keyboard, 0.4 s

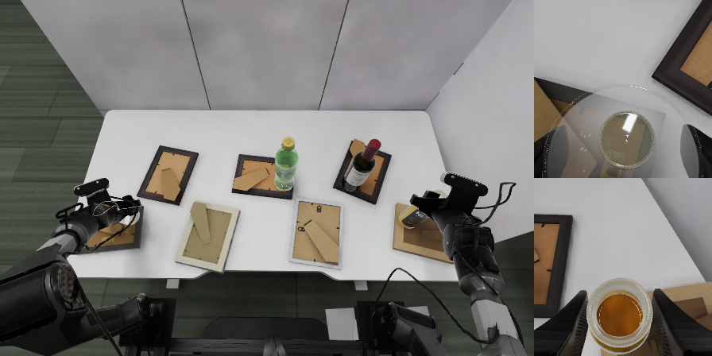R 416 660 265, 28 70 66, 92 0 -39, 40. L -424 771 280, -17 89 43, 92 -1 39, 75. Camera 848, -1 90 44, 100 1 0

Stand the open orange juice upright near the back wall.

R> x8 L> x3
